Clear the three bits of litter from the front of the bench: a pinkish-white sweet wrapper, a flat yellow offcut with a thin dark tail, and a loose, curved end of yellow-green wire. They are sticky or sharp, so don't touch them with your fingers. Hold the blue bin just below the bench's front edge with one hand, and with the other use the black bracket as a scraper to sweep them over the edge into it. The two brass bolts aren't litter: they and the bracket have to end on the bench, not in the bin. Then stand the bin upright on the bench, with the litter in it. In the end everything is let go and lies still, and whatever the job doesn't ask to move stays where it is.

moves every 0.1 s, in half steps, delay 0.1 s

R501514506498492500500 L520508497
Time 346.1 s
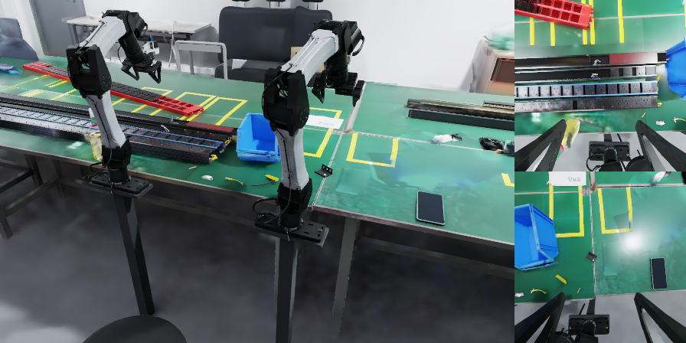C530 R565601528522587544592496462095 L400603602515591539592501462095

R502528510496486499500 L542516496498498500500
R503546518492476499488 L566526492498494498493
R501554522492470499488 L576526492498490498493
R502552526494468499494 L570526497499486496500
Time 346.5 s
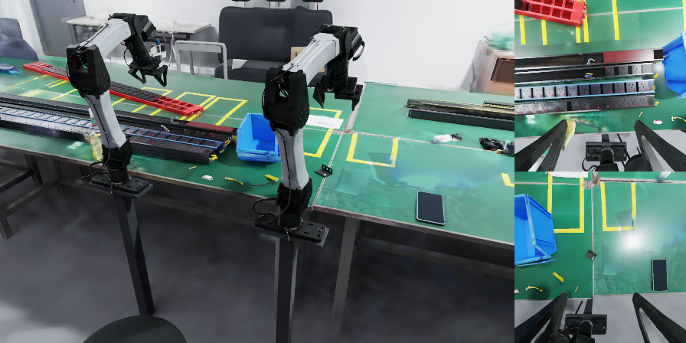C530 R565606528520589542594494468087 L408606601515592537591501459090

R502554528494466499492 L569524500499484496495
R503552530496464499492 L571530503500482498495
R501554530496464499495 L573532503500482498500
R501554530494464499491 L575534503500482498495
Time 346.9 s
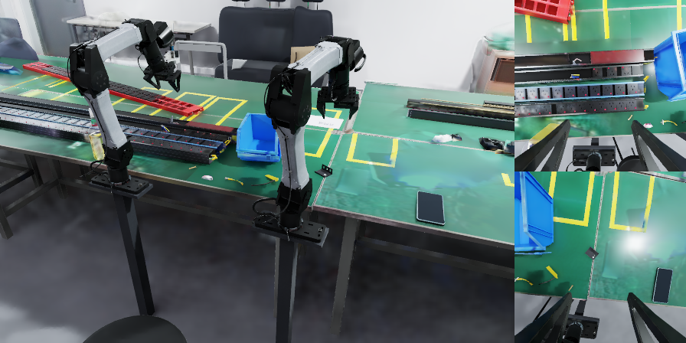C530 R566615532514591539598493483076 L420611599515592535592500461084

R501556530494464499492 L575532503500482498495
R499554531494462501500 L575530501500482498500
R498558529494462501491 L575532501500482498500
R496558529494462501491 L575530501500482498500
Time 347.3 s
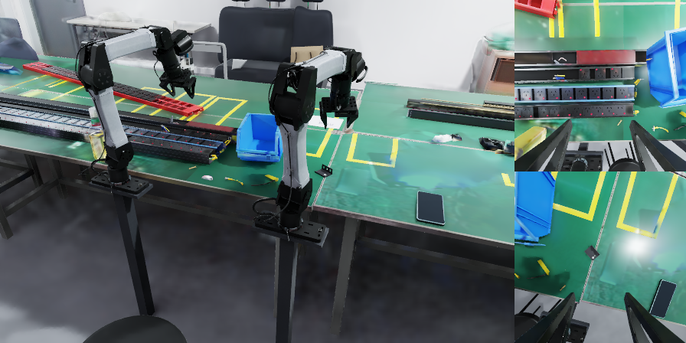C530 R567624535508593536600492498066 L434617597514593534593499464079

R494558527494462501500 L577528500499484496500
R492558528494462501492 L579526500499484496491
R492558529494460501492 L581520502501484494491
R490558528492462503500 L581516502503484493495
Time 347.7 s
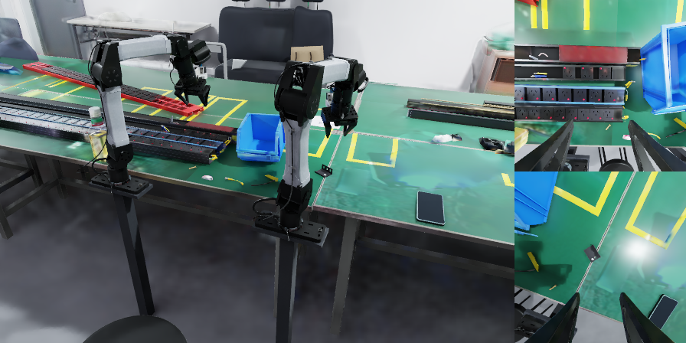C530 R568633538504595532599492513056 L444624596512594531595499468075

R490560528492462503491 L583518501503486495495
R490560526492460503491 L583520501501486496495
R488560524492460503500 L583520501501486496500
R489560522492462503492 L581522500501486496495
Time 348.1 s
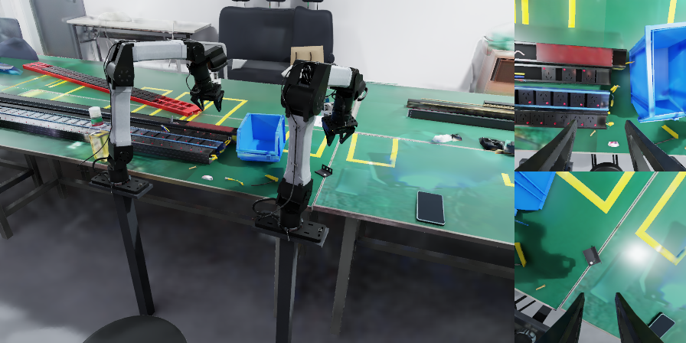C530 R569643543499596527595492531043 L460630594512595530596497472066

R487562522490462503492 L581522498502486498495
R487562520490462503500 L580522496502488498500
R487558518490464503492 L572522497500488498500
R490550514490468503492 L558520497500488500500
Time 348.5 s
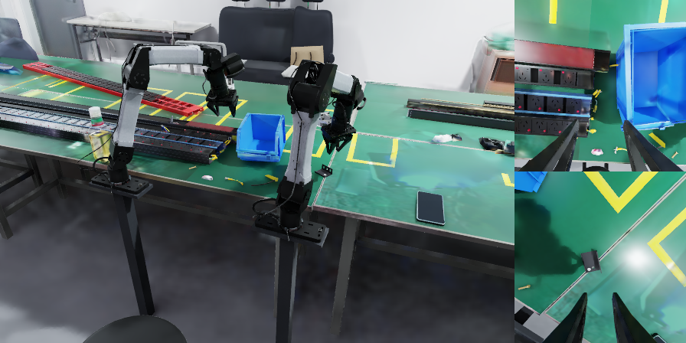C530 R569652547494597522588494547034 L473635594512595530597495475061

R490540512492472503500 L546516497500490500500
R491532509492476503500 L536512497500492502500
R493522509494480503500 L525510494501492504500
R493512507496486501500 L516506496501494504500
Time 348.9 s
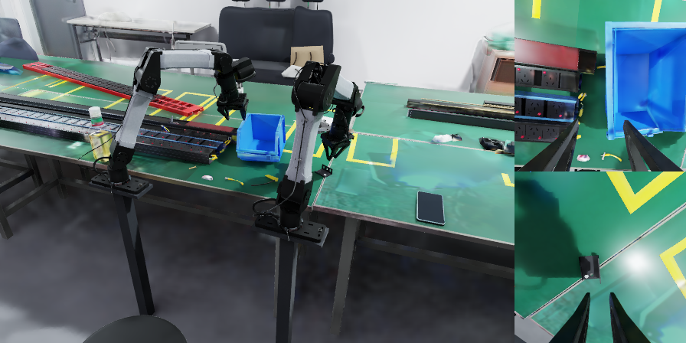C530 R569659549491598518582497557028 L482638593513595530597493479061

R495508507498488500500 L510508497501494506494
R493508507496488501500 L508508497501496506494
R493512505496488503500 L512508498501496506500
R493514505494488503500 L512510496501496506500
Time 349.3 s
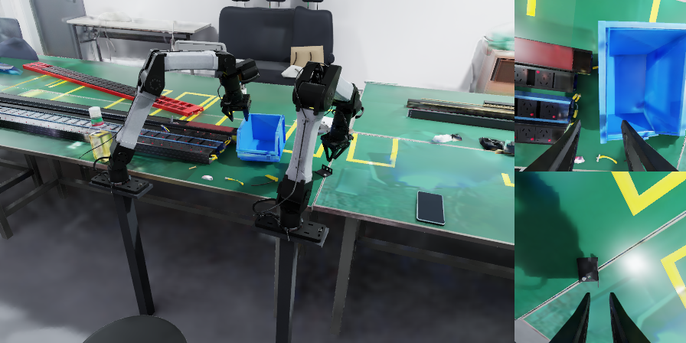C530 R569661550492598517579496561028 L485639593513595529598493480056

R492512503494490503500 L514508496501496506500
R492508503494490503500 L509508495501496506500
R492504503496492503500 L503506495
R492502501496494503500 L495504497
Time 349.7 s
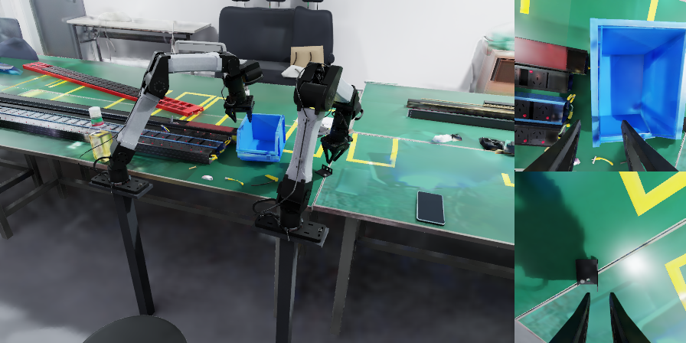C530 R570663551491598516577497563028 L488640593513595529598493481056

R492500501496496503500 L494502499
R492500499497496505500 L496502499
R492500499497496505500 L496502499
R491502497497496505500 L496502499
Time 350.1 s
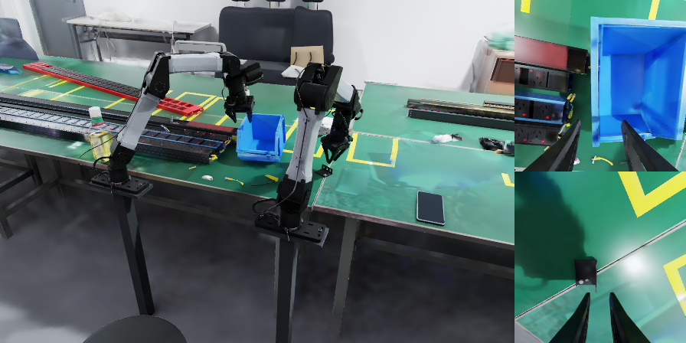C530 R570663551491598516577496564028 L488640593512595529598494482056

R491502495497498505500 L496504499
R491500493
R493500495
R496498499
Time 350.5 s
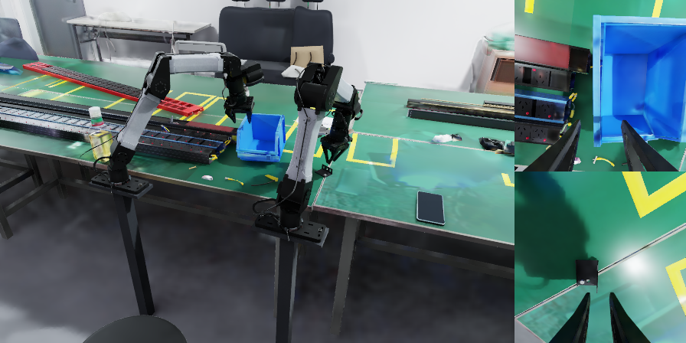C530 R569663551490599514576498565028 L487640592510595530598496482056

hold
hold
hold
hold
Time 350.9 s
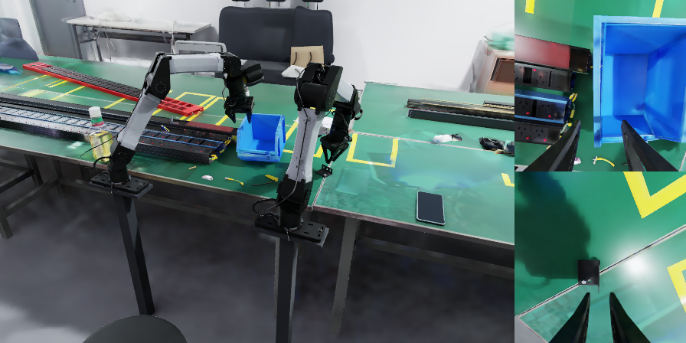C530 R569663551489598514576499565028 L487640592509595530598496482056

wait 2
R496514503 L505518507
R491526505 L508536515
R491536505 L509552521
R490542503 L506564523
R494542503 L506562523
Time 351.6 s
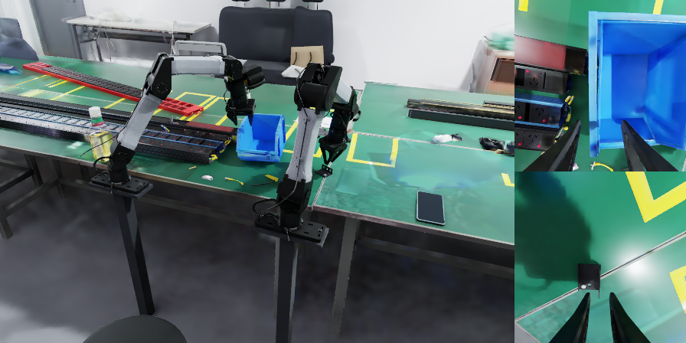C530 R567665552489598514575499566028 L488644593510595530598495482056

R497540505 L506554525
R499530504502504498491 L503536520500500498474
R500520502500504498491 L500522512500502498474
R502512500500504500495 L497512509500502498486
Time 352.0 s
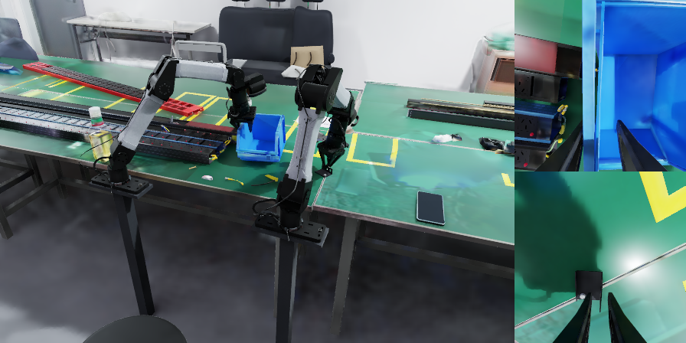C530 R567670552489598514575499567022 L489651596509595530598496483037

R502512500 L497510505
R502510500 L495508505
R502508500 L495506505
R502506498500504498482 L494502503498502500470
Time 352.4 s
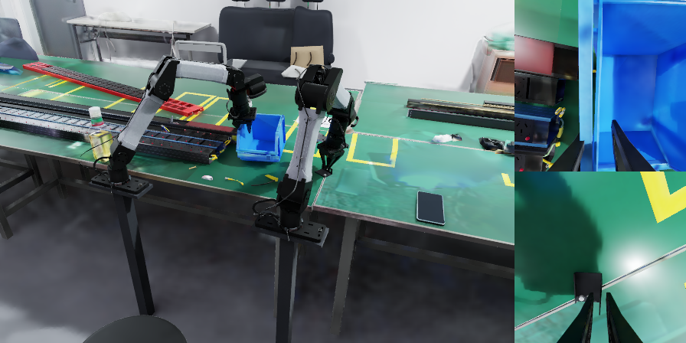C530 R567670552489598514575499566019 L490652596510595531598495483030

R499506496500502500482 L496498503498500500470
R499506496500502500495 L498498498498500500490
R501504496
R499504496
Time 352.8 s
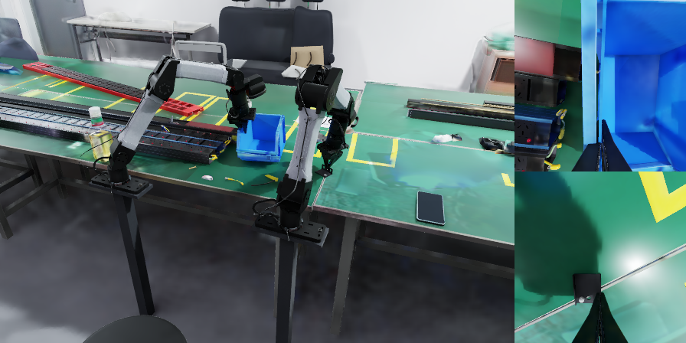C530 R567671553489598514575499566002 L489653597510595530598496482003

R499504496
R499504496
R499504496
R499486496 L500482498
R499466494 L502464498
R499438492 L504440497
R496410488 L508424499
R498400488 L510426500503500495498
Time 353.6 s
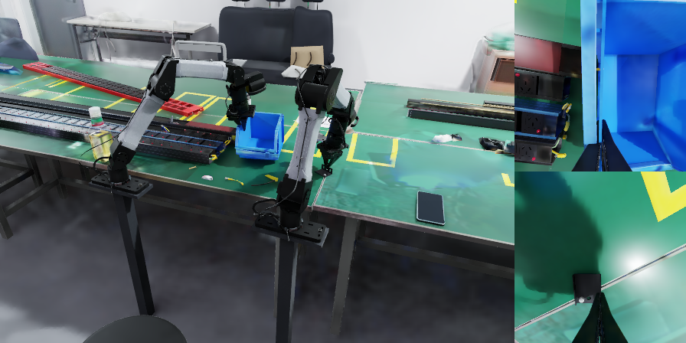C530 R566669552488598513576501565002 L488648596508596528598497482003

R498402488 L510436498503500495498
R496430486 L506462497
R496456486 L508484499
R497468490 L508494499
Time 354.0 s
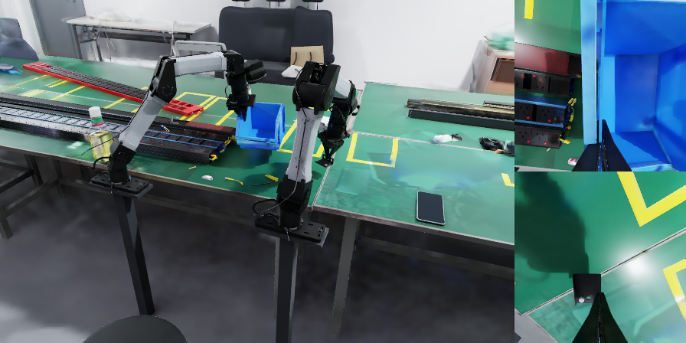C530 R566660551489598514576499565002 L488640596508596528598497482003

R499470494 L514492502503500493498
R502470498 L519486503505500491498
R502470500 L519486505507500491498
R502472502 L519486505507500491498
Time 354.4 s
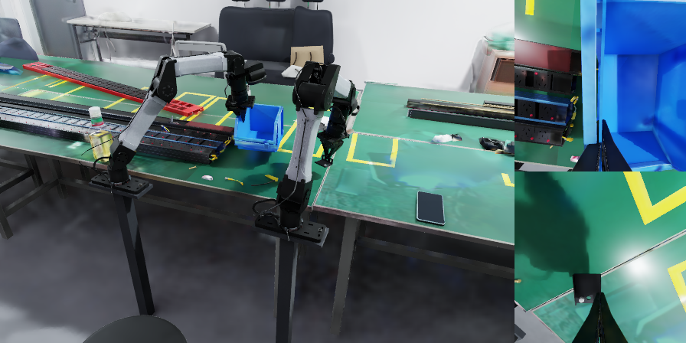C530 R565659550488598512576501565002 L487641595506596527598499482003

R502476502 L515486508505498491498
R502488500 L511488506505498493498
L509490505503498495498
L505492503
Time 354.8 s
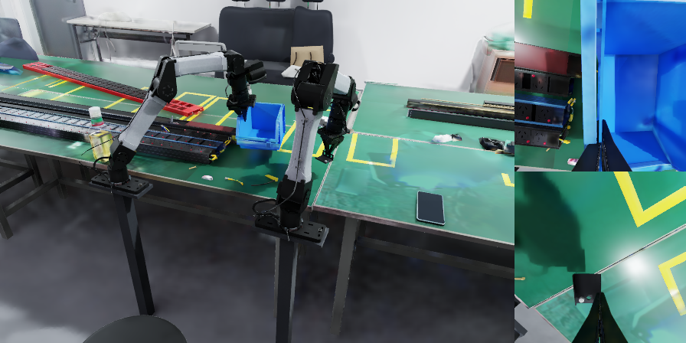C530 R566655551489598515576499565002 L489640596509595529598496482003

L502494502
hold
L496504499
L496504499
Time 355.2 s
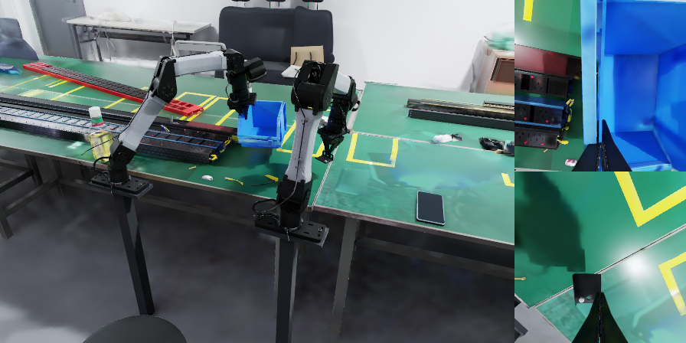C530 R566655551489598514576499565002 L490638596511595529598494483003

L498504498
L498504498
L498504498
L498504498
L498504498
L498504498
L498504498
L498504498
L498504500
hold
L490504475
L481504452500502500498
L471498428500504498498
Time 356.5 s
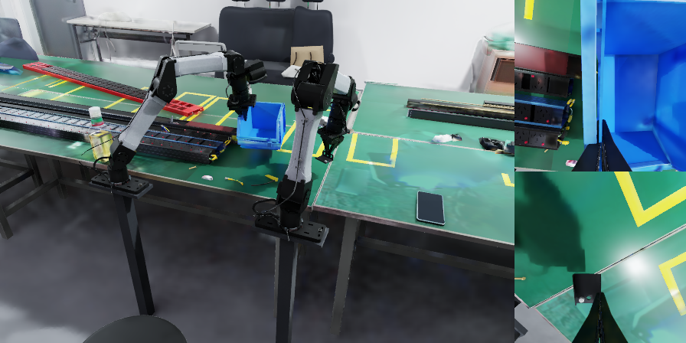C530 R566655551489598515576499565002 L489642595507595529599498483003

L473466419504504487498
L480442424507502479498
L493442455509500476498
L491456455507498481498
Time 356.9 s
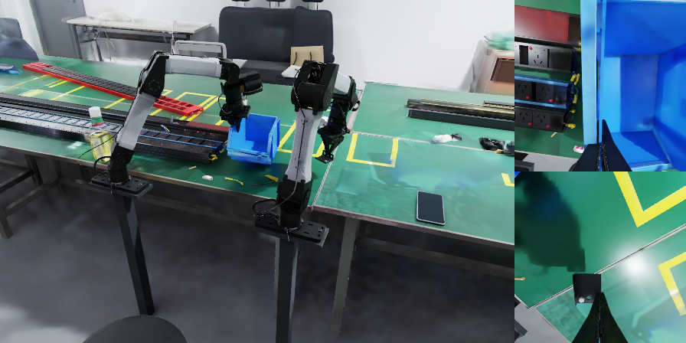C530 R566655551489598515576498565002 L483644580505596527598501479003

L484472448506498485498
L471478432502500490498
L479472444502500490498
L482466446502498486498
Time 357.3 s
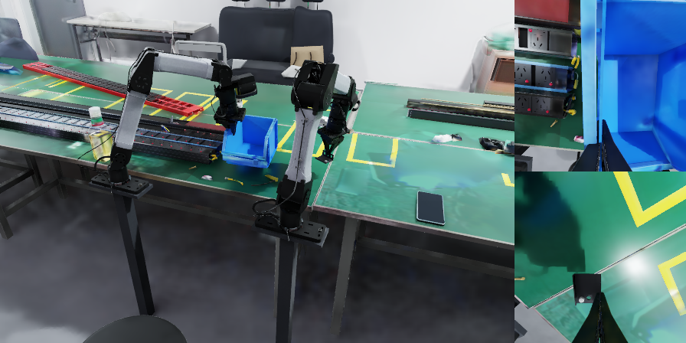C530 R566655551489598515576498565002 L479644570507596527597499477003

L477470445504498485498
L467476430502498488498
L475476443502500490498
L479474444502498488498
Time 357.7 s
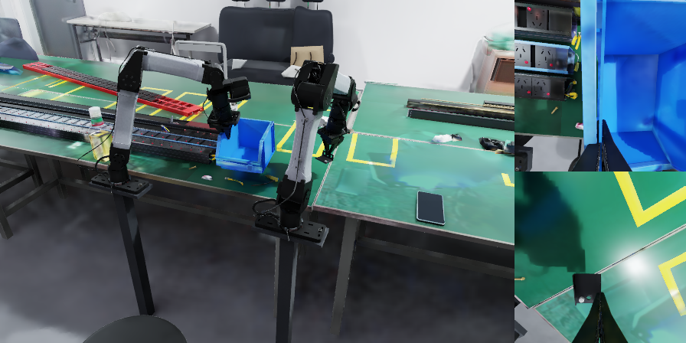C530 R566655551489598515576499565002 L475643560510596528597497475003

L475478445502496488498
L466480434502496490498
L474478447502498490498
L474478447500496490498
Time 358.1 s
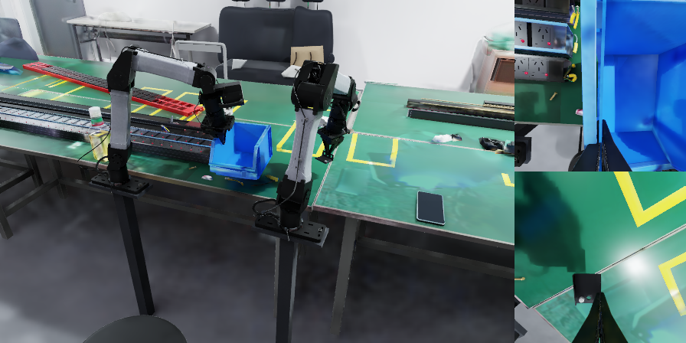C530 R566655551489598515576499565002 L472642548513595527596495473003

L467482446501496492498
L460484435503496493498
L466484447501498494498
L466484449501496494498
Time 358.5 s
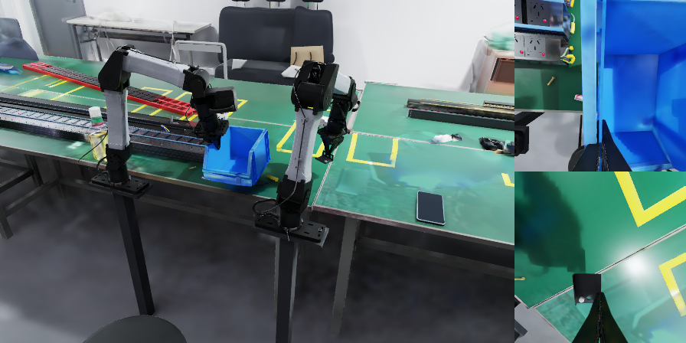C530 R566656551489598514576499565002 L469642537515595527595493470003

L462486449501494494498
L456486438503494495498
L462486451
R484500500502496498500 L463486455501496496498
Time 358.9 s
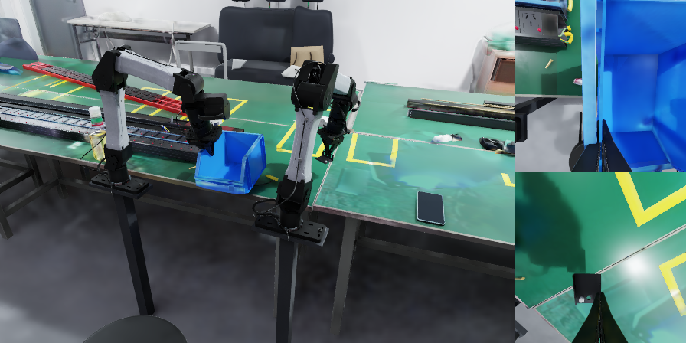C530 R566656551489598514576499565002 L465642526517595526595492469003

R469500499502494498500 L461488455503494495498
R457498498505492495500 L455488444503494495498
R466486505507494495500 L463486455503496495498
R459476510513494492500 L463488457501494496498
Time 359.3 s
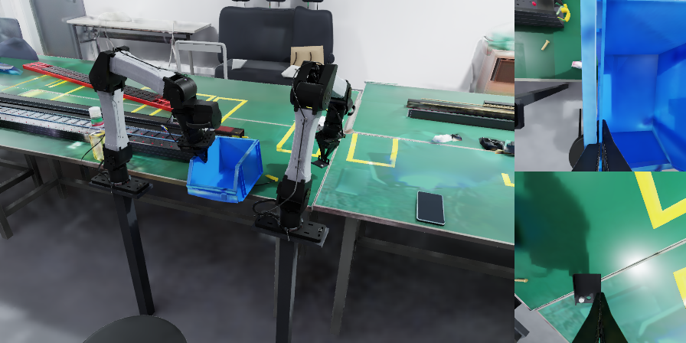C530 R561659549488599511573502568002 L461642514519595526594490467003

R451472514517492491500 L461488457503494495498
R434476508517490491500 L457490446504494497498
R451476510515492492500 L465490459
R451478512517494491500 L470504462504494497498
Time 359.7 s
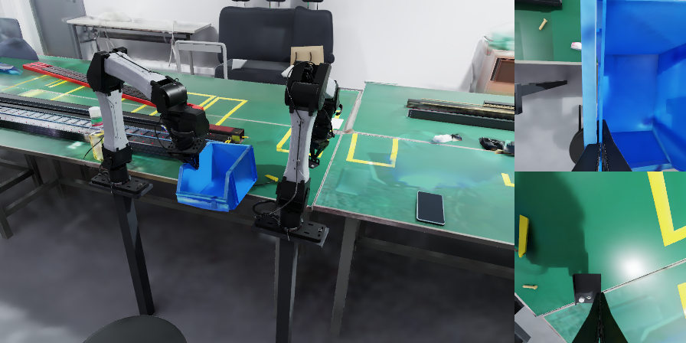C530 R552659549489599513568498573002 L455642503521595525593488466003

R447480512517494491500 L474518460506494497498
R434482508517492491500 L470530450506496499498
R429478511519490491500 L476554463506498499498
R433478514521492491500 L486572490506494499498
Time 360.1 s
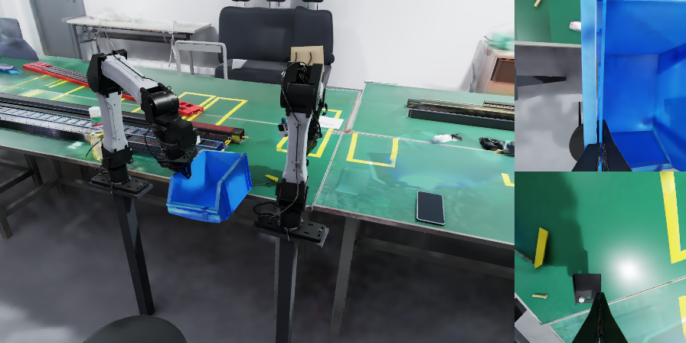C530 R542659549491598516563493577002 L451645494523594524593487465003

R433478514521494491500 L493586509506492499498
R456478515517498493500 L500562512504494497498
R456480515517498493500 L505562507503496495498
R452480515517496493500 L509564507501496496498
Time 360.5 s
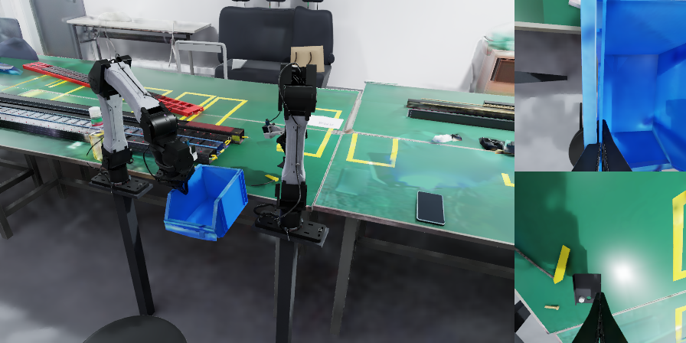C530 R531659548493598519557488581002 L449658493521594526593489466003

R437482512519494493500 L507582509
R449478512517496495500 L504566512
R451478514518498497500 L503564510
R450478516520496497500 L505566507
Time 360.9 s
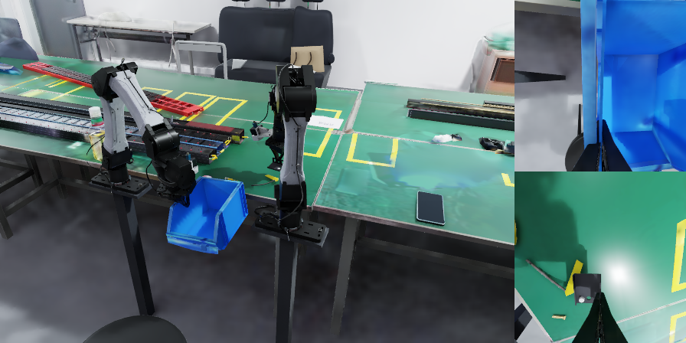C530 R521660548495598522552484584002 L449669493521594526594489467003

R435480514519494495500 L503582510
R448478514518494497500 L500566514
R450476516520496497500 L504566512
R448478516520498497500 L507566509
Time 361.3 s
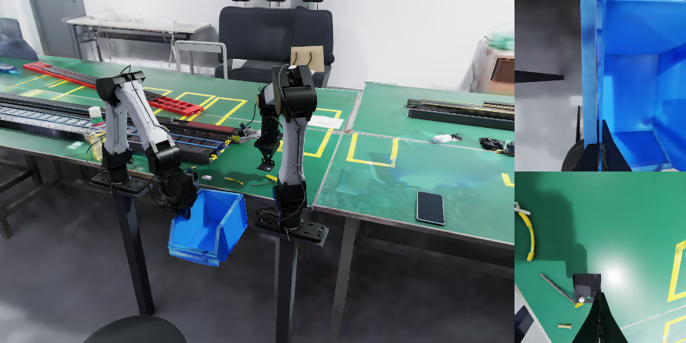C530 R512660548496597525546480587002 L449681493521594526594489467003

R433478514520494497500 L505582509
R446478514518496499500 L498566514
R444480517518496497500 L501558518
R438484518518496497500 L507550521
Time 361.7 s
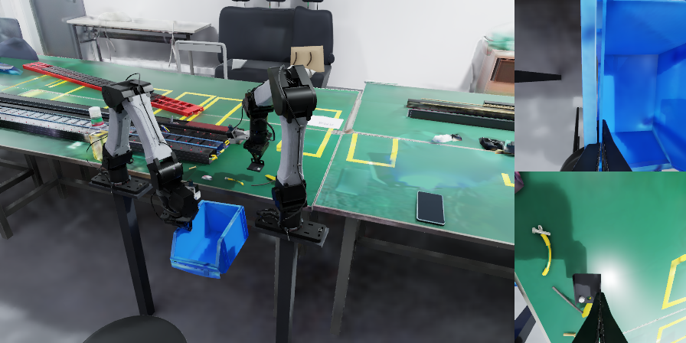C530 R503660548497596528540475588002 L449693493521594526594488467003

R430484519518494497500 L508552523
R434494520518496499500 L508538541
R450496528518500501500 L510518551506500499498
R460496530518500501500 L512502553506502499498
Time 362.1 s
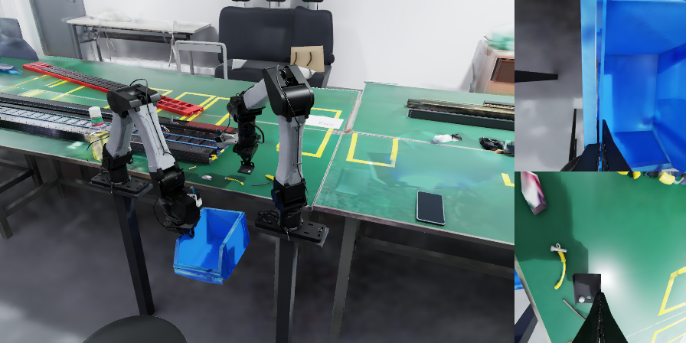C530 R493661546498595531533472590002 L450700494522594525594487468003

R468496527516502502500 L509496545506504501498
R477498524515502504500 L508490537506504501498
R485500521513502504500 L509486533506504499498
R491504520511504504500 L507486531506504499498
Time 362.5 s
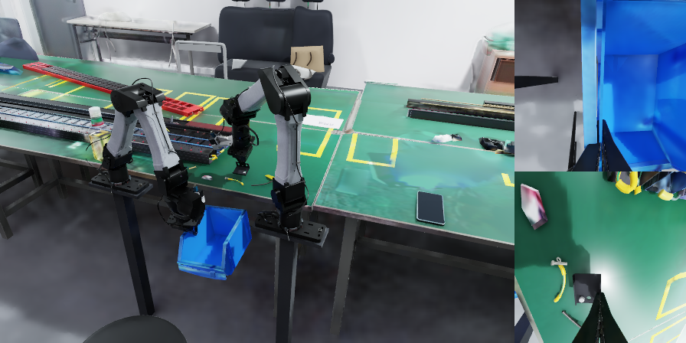C530 R490663548498594534532468589002 L451701499521594525594487469003

R492506515509504503500 L505484534506504499498
R492506515509502503500 L507482531
R492504515509502503500 L507480531
R492500515509502503500 L506482523
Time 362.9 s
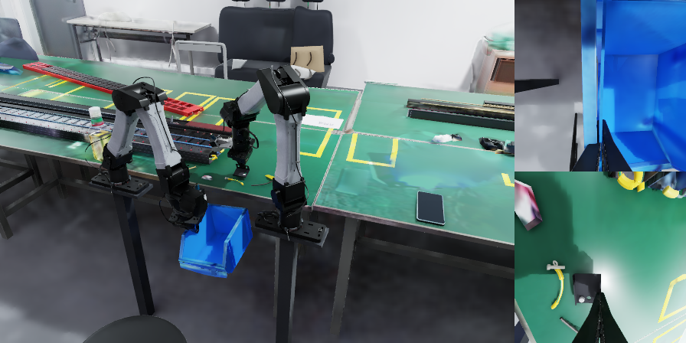C530 R490666548498594535533468589002 L452701502521594525594488468003

R492496515509502503500 L503484520
R492492513509502503500 L502484516
R492490513507502503500 L500484516
R494490511507502503500 L500484516
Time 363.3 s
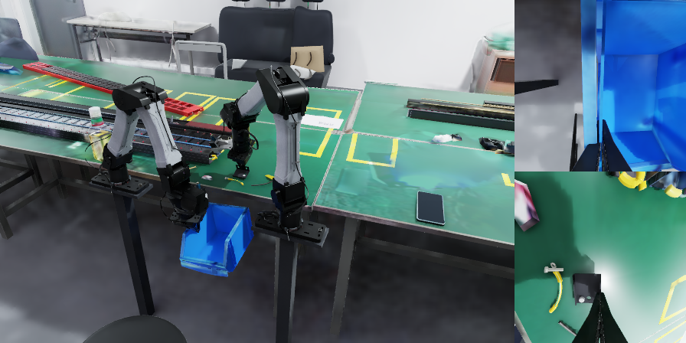C530 R489667549498594535533467589002 L453701503521594525594487467003

R492490511507502503500 L500484516
R494490511507502503500 L500486514
R493492509507502503500 L498492512
R495494507 L496498511
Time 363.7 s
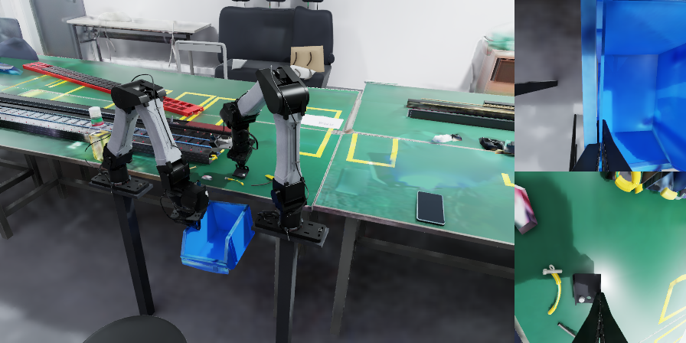C530 R489666549498593536533466588002 L454699504523594525593486467003

R497494505 L495502507
R500496502 L496500503
hold
hold
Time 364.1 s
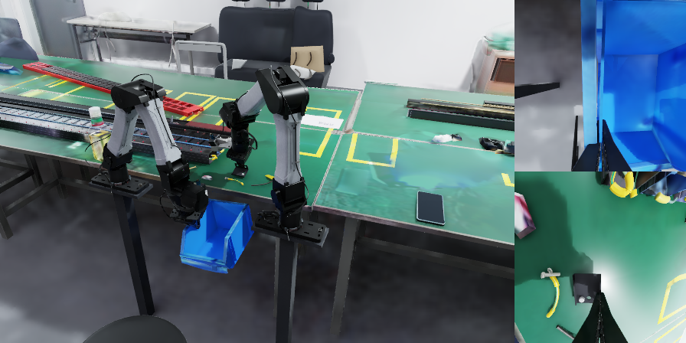C530 R488666550498592538534465587002 L453699505522594527593488466003

hold
hold
hold
hold
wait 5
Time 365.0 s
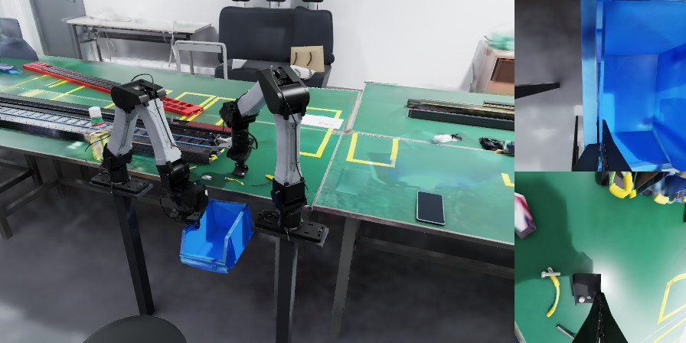C530 R489666550497592538534465587002 L453699505522594527593488466003

hold
R500504498
R500508498
R500512500
R498512502
R496512503
R498516502
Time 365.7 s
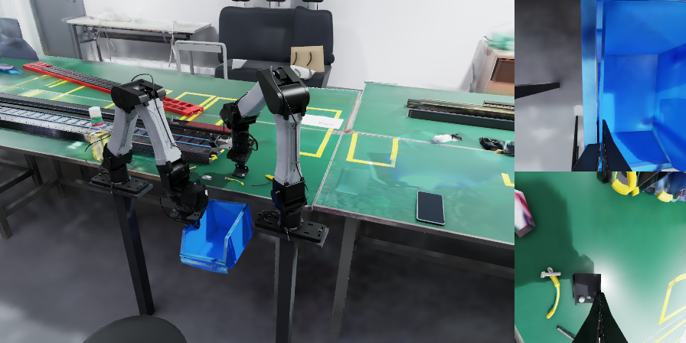C530 R489666550497592539534465587002 L453699505522594527593488466003

R498520502
R500522500
R498524500
R500526500
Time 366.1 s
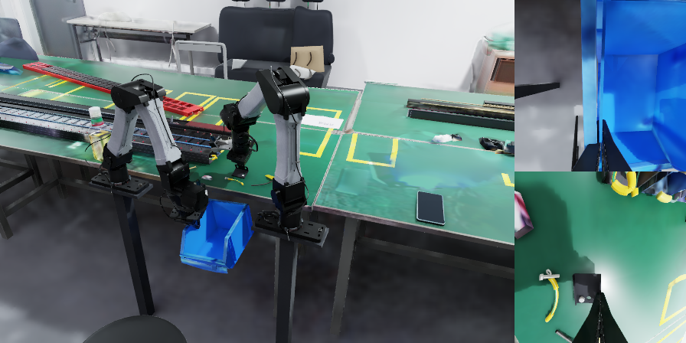C530 R489667550497592540535464587002 L453699505522594527593488466003

R500530498
R501534496493500497500
R500500500500500500500
R500500500
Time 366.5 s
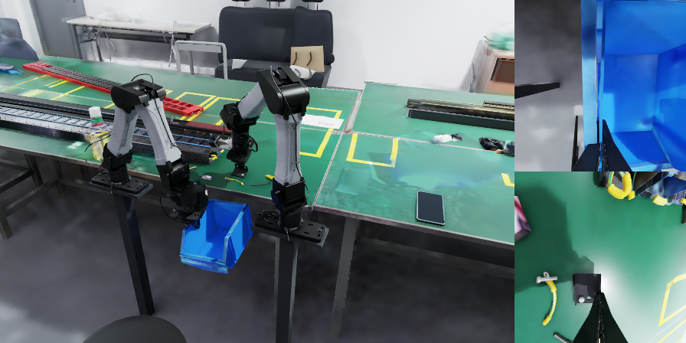C530 R488667551496591541535463586002 L453699505522594527593488467003

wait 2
R491502481
R484504462
R474504439
R471504428
R474504425
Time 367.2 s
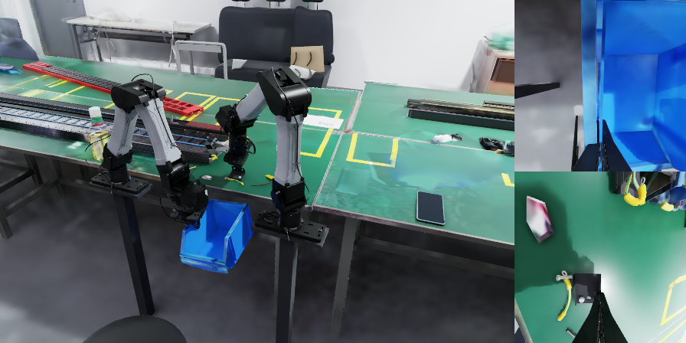C530 R485667545495591542533462587002 L453699505522594527593488467003

R479504426498506498500
R483504432498508498500
R486504437498510498500
R492504451497510496500
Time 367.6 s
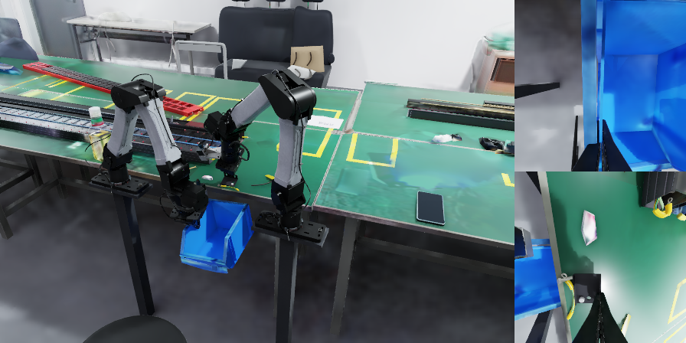C530 R479667534493591542532462587002 L453699505522594527593488467003

R498504462497510496500
R505502477499508496500
R510500486499508496500
R506480497499496496500
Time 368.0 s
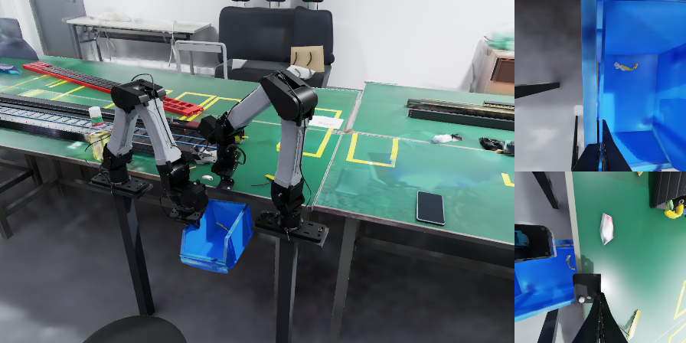C530 R477667529494591542533463586002 L453699505522594527593488467003

R501460504499484496500
R483444533499474496500
R463430562500466498500
R468450555498474500500
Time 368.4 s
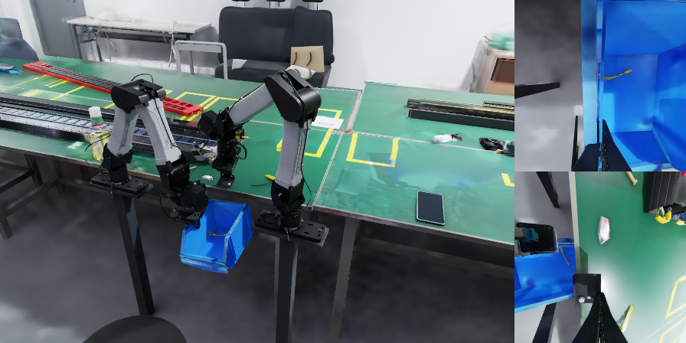C530 R476661531492590542528461588002 L453699505522594527593488467003

R482484525495480495500
R497514494491486491500
R500518490491490491500
R499514494493494495500
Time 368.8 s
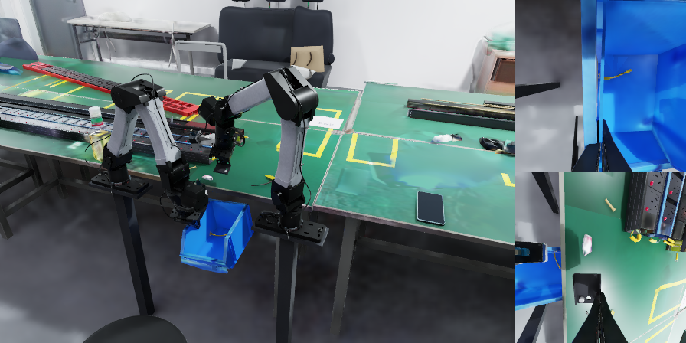C530 R474655537489589543522460589002 L453699505522594527593488467003

R497512496493496495500
R497510496495498497500
R496504499
R494494503
